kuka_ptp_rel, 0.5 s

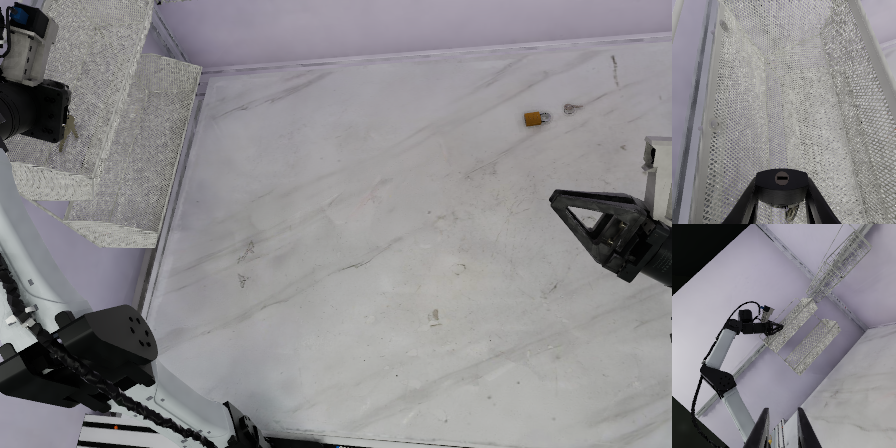R joints 14 78 24 81 -49 69, 285 -102 290, 40 87 28, 69 -8 -72, 19. L joints 34 105 132 -68 14 43, 410 527 373, 73 21 -65, -10 -91 -40, 32. Camera 1 2 848, 41 23 -88, 10 -97 -21

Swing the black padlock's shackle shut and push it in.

R: GRIP(20.2)
L: PTP_REL {A1 -0.10, A2 0.01, A3 -1.04, A4 0.09, A5 0.18, A6 0.24}
L: GRIP(0.0)
